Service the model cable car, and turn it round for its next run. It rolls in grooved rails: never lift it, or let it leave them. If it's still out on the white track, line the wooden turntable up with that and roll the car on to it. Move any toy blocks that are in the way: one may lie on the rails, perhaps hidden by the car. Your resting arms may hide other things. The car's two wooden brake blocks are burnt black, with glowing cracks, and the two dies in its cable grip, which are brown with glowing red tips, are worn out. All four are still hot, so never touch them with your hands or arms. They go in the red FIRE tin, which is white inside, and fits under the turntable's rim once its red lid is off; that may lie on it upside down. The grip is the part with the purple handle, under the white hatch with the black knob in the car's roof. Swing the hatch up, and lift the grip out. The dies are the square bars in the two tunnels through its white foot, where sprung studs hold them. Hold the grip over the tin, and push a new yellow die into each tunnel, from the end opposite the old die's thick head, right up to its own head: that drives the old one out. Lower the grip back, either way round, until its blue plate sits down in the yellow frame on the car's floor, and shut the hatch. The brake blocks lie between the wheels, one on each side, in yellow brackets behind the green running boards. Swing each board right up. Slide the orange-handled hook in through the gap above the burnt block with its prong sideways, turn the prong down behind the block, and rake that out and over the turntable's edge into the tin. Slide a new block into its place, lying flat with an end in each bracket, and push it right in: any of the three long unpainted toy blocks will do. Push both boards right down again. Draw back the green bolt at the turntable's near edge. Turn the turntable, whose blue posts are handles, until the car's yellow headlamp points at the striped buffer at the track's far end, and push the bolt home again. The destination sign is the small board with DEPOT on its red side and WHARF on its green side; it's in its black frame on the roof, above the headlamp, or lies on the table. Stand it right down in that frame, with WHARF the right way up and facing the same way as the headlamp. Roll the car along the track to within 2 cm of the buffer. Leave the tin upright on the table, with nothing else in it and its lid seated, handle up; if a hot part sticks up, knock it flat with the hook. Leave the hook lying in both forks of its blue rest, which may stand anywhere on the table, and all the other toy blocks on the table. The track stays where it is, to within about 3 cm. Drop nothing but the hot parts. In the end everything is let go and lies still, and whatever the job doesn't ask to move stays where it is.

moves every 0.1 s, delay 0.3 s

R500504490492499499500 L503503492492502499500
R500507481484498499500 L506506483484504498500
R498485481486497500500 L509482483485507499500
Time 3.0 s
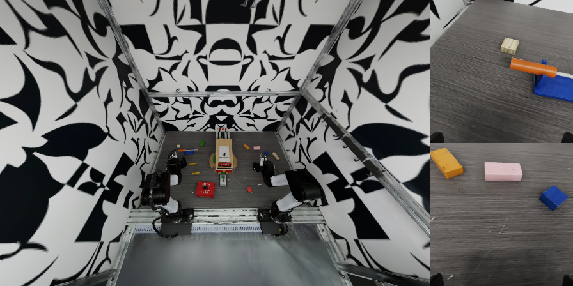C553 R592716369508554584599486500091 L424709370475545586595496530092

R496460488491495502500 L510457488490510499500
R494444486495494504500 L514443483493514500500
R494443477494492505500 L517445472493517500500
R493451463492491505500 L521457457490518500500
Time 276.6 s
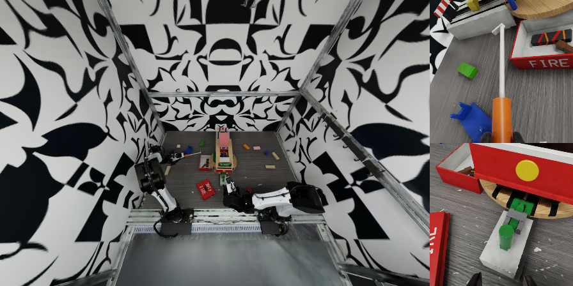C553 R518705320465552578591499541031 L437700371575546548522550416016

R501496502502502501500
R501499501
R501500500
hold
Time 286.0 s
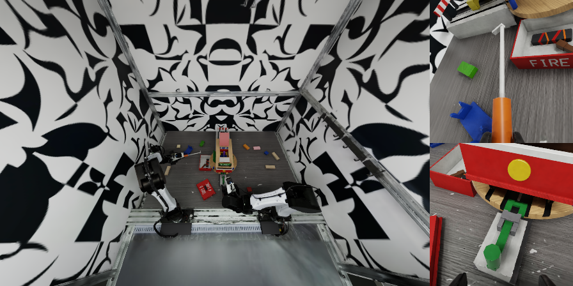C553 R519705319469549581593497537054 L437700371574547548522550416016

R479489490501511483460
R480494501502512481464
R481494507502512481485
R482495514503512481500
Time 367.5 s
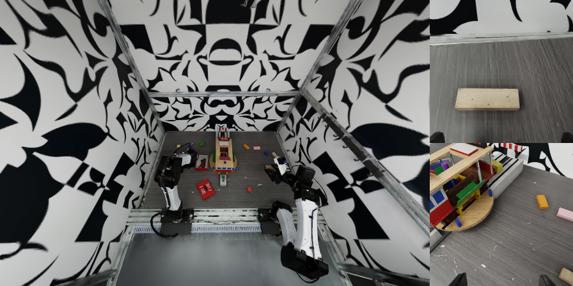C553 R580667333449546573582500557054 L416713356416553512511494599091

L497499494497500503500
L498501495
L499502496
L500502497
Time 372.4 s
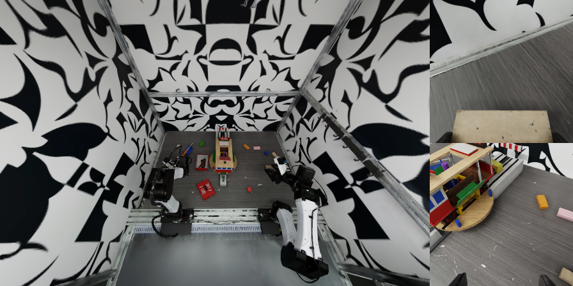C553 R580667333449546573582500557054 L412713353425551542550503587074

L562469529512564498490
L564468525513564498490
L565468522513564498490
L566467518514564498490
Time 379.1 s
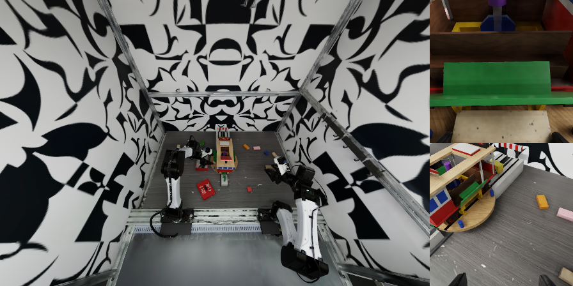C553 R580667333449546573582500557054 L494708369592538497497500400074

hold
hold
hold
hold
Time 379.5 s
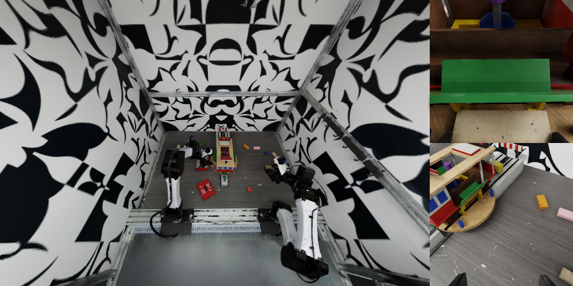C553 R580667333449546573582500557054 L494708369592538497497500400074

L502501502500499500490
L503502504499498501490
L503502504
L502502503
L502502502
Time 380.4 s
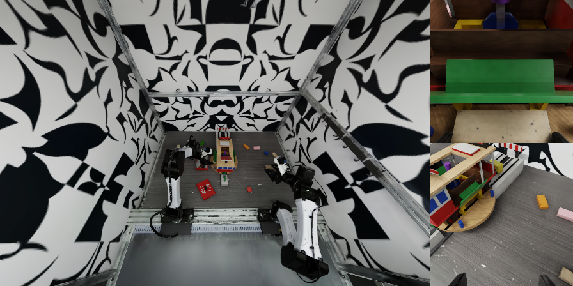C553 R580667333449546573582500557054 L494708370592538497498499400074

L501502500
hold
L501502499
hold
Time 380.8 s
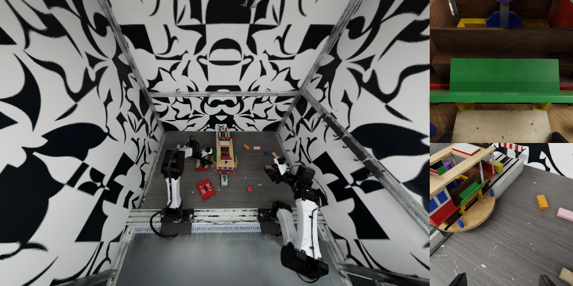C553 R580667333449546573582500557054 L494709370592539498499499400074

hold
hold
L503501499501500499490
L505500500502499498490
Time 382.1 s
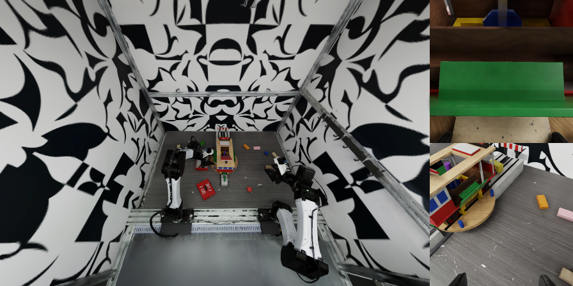C553 R580667333449546573582500557054 L496710370592538499499500400074

L501497501
L501498501
L500498501
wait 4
L502498502
L505497502
L507498502
L509498501499500500490
L507498501
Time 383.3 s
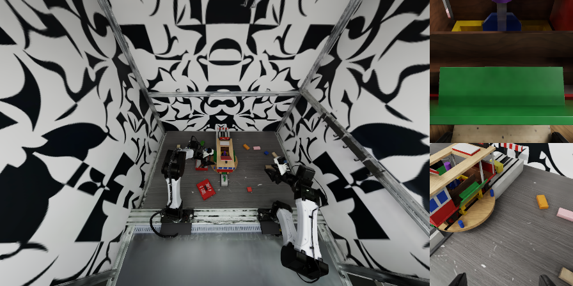C553 R580667333449546573582500557054 L496709370592538499499500400074

L504498501
L502498501
L501498501
L501498501
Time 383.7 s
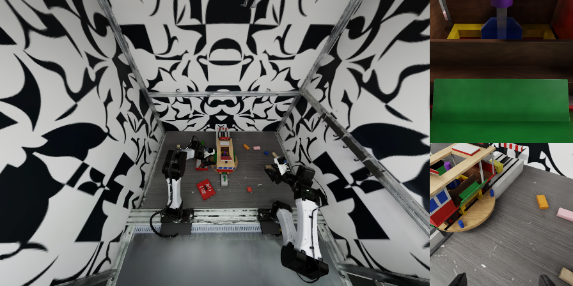C553 R580667333449546573582500557054 L498709370592539499499499400074

L501498501
L501499501
L501499501
L501498501
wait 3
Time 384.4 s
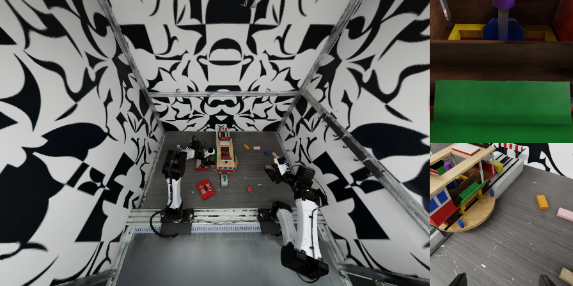C553 R580667333449546573582500557054 L499709370592539499499499400074

hold
L501497498501502498514
L501496496502503497514
L493498500501501496513
L485501504501500496500
L486502503500500496500
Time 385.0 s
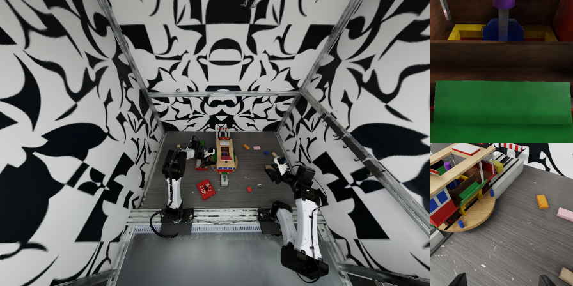C553 R580667333449546573582500557054 L499709370592539499499499400080

L489503502500500497500
L494503500499501497500
L497504498498501498500
L498504498498501498500
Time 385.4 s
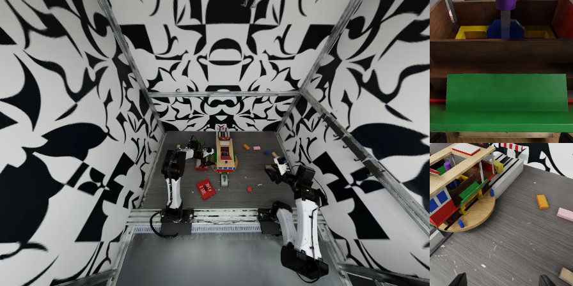C553 R580667333449546573582500557054 L496708371593537500500501400087

L498504498498501498500
L497504498498501498500
L497505499
L498506500
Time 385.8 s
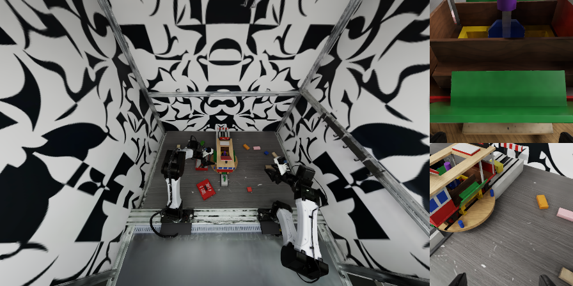C553 R580667333449546573582500557054 L496708371593536500499502400087

L499507499
L500505499
L500502499
hold
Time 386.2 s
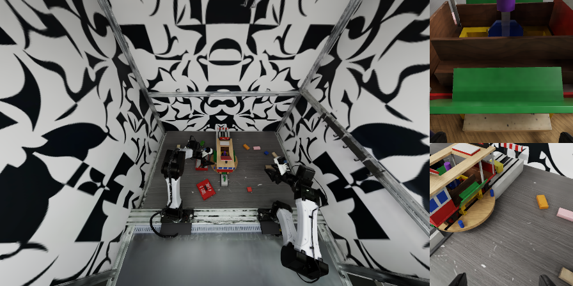C553 R580667333449546573582500557054 L495708371594535499499501400087

hold
L500500501500499500463
L501500503500499500463
L505500502500500500480
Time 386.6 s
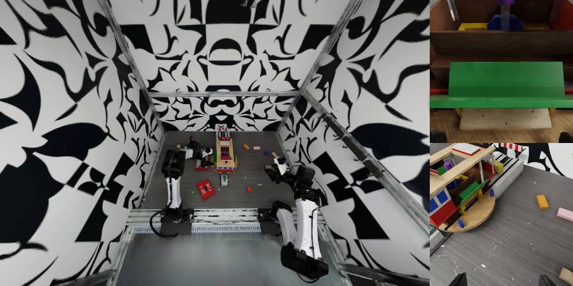C553 R580667333449546573582500557054 L495709371594535499499501400087

L509500500
L512500500
L513500500
L514501498
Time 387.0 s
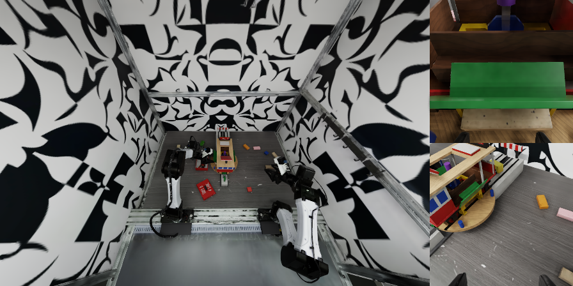C553 R580667333449546573582500557054 L495709371594535499499501400051

L513502496
L509504496
L505504496
L503503498
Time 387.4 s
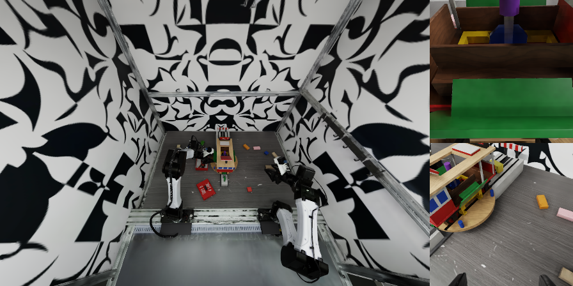C553 R580667333449546573582500557054 L498708371594534499498502400051

L502503498
L502503497
L502503497
L502502498
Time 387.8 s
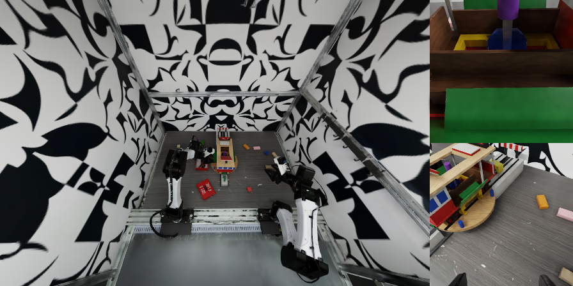C553 R580667333449546573582500557054 L500708371594533499498501400051

hold
hold
hold
hold
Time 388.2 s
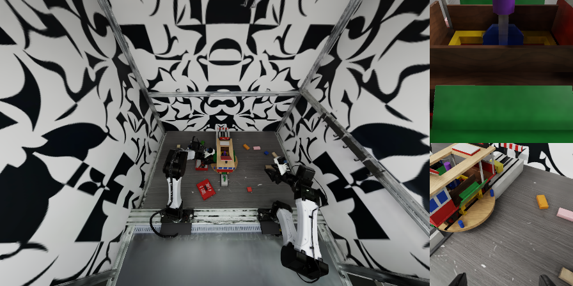C553 R580667333449546573582500557054 L500709370594534498498500400051

L500497500
L500497500
L500496500
L500496501
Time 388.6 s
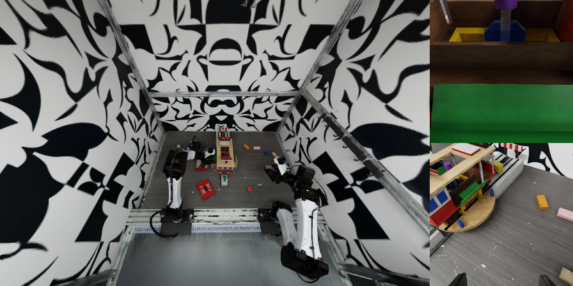C553 R580667333449546573582500557054 L500710370594535499499500400051

L500497501
hold
hold
hold
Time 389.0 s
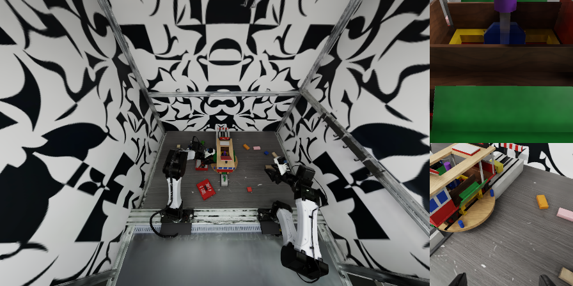C553 R580667333449546573582500557054 L500710370594535499499500400051

L489500496499502500500
L479501492498503500500
L472499498499502500500
L467495507501499499500
L477495506
L489498500499501497500
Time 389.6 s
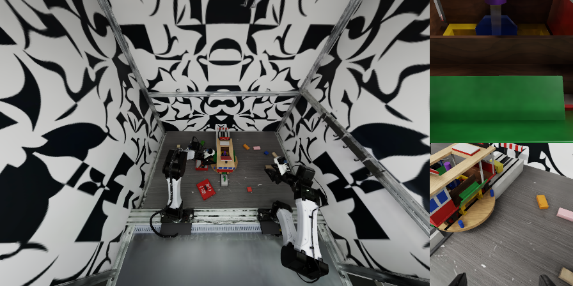C553 R580667333449546573582500557054 L498710369593537498498499400051

L498499496498502497500
L500499498498502497500
L500498499498502497500
L500498499498501497500
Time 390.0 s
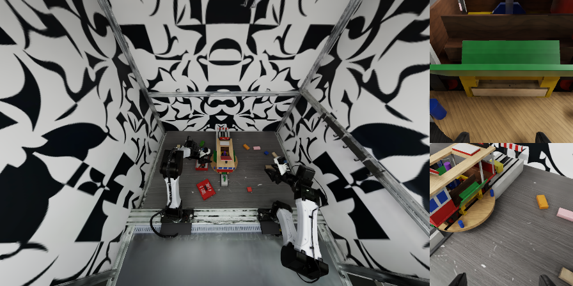C553 R580667333449546573582500557054 L490709371593538501500502400051

L501500499498501497500
L500503498498501498500
L500504498
L499505499
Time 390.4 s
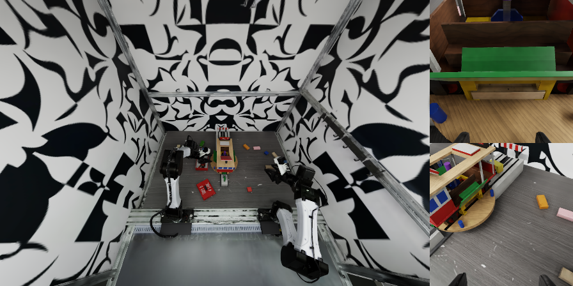C553 R580667333449546573582500557054 L490708371593537500499502400051

L499504500
L499502501
hold
hold
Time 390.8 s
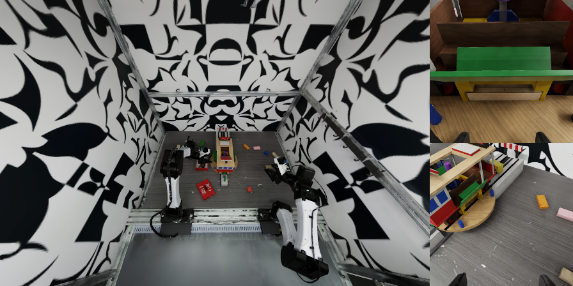C553 R580667333449546573582500557054 L491708370594535498498500400051

hold
L490499497498500500500
L481497493497500500500
L480490494496499500533
L484483494496499500533
L496472495496500500518
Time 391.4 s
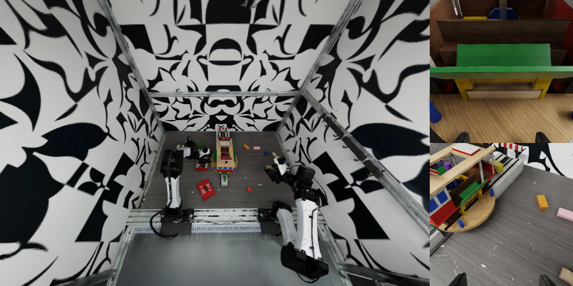C553 R580667333449546573582500557054 L489708370594535498498500400051

L504462496497500499500
L512447499502500499500
L519436502506500499500
L524444502507501499500
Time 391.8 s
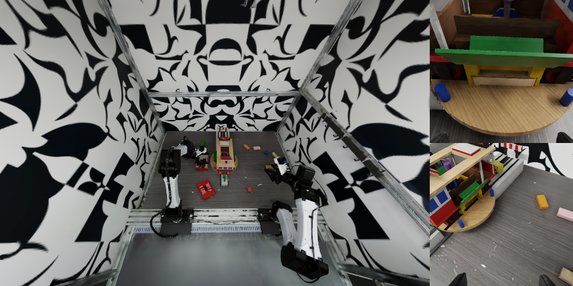C553 R580667333449546573582500557054 L484706371593536499500496400083

L527460500505501499500
L524484494501501500500
L521497491499501500500
L514499492
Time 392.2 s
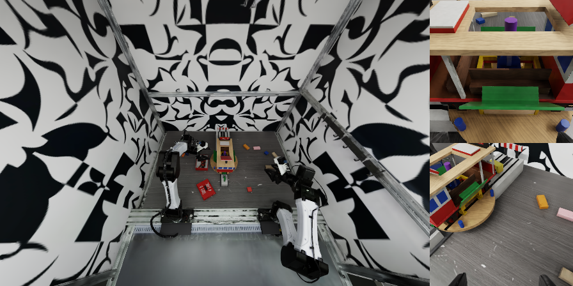C553 R580667333449546573582500557054 L488691372594535500500501400083

L508496494
L504493497
L503493497
L503493496
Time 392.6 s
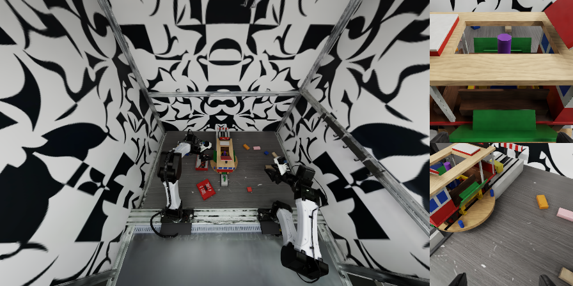C553 R580667333449546573582500557054 L494691371594534498498499400083

L503493495
L503494496
L502495498
hold
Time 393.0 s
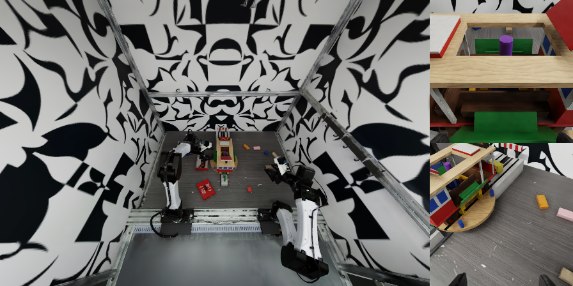C553 R580667333449546573582500557054 L494691371594534498498500400083

L499503500
L499504500
L499503500
L499502501
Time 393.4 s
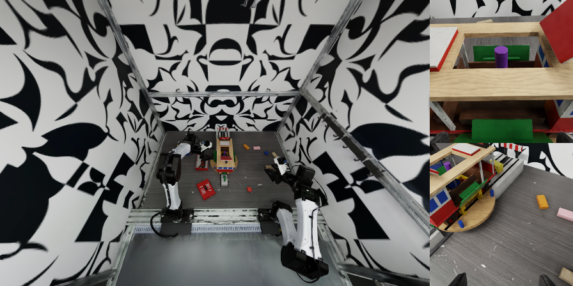C553 R580667333449546573582500557054 L495688370594533499498501400083

hold
hold
hold
L498507502501500500500
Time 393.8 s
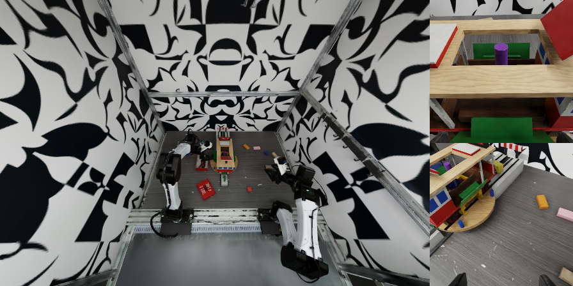C553 R580667333449546573582500557054 L495689370594534499498501400083

L497513504503500500500
L495523504
L494531503
L493535505500499500500
L492537507
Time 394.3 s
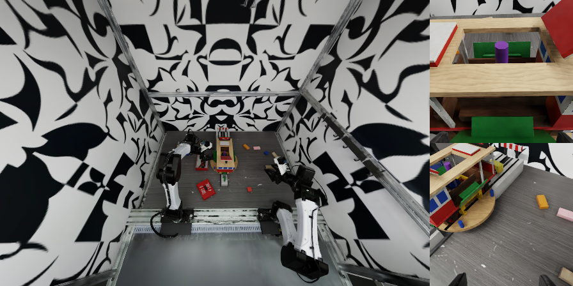C553 R580667333449546573582500557054 L495690370594534499498502400083

L497541506
L502544504
L508539500
L510530501499500501500
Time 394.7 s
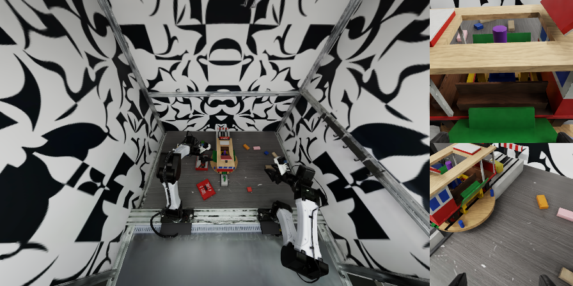C553 R580667333449546573582500557054 L493694371595533501500504400083

L511522501
L512520500497500500500
L511518500497500501500
L510516500496500501500
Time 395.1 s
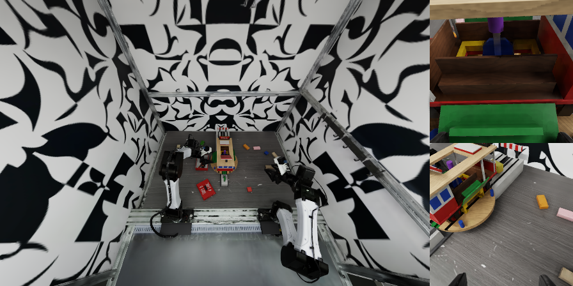C553 R580667333449546573582500557054 L494703371594534501499504400083

L508514499497500501500
L506513498496500500500
L504514498496500500500
L503513498497500500500
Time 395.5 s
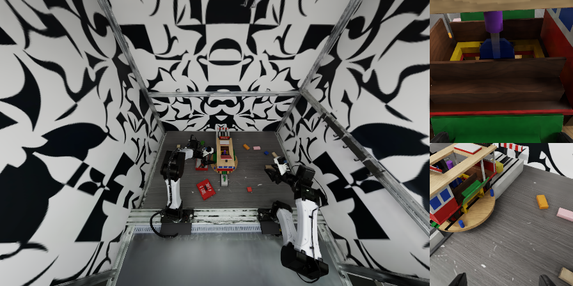C553 R580667333449546573582500557054 L498705371594534501499504400083

L503513498497501500500
L502513498497501500500
L502512498497501501500
L503512498497501501500
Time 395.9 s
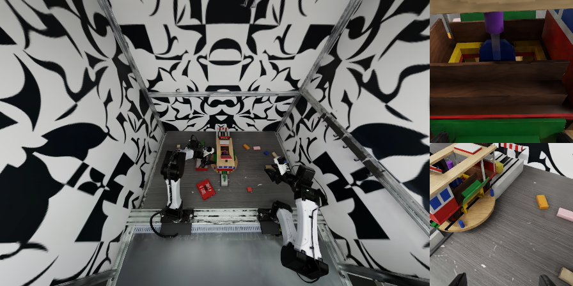C553 R580667333449546573582500557054 L498705371594534501500504400083

L502510498
L502505500
L500501501
hold
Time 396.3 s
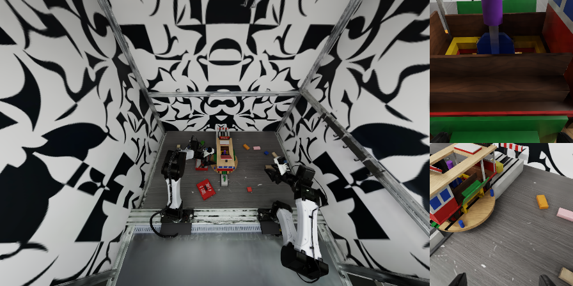C553 R580667333449546573582500557054 L499707370594535500499501400083

L500498501
L500498501
L500498502
L500498502
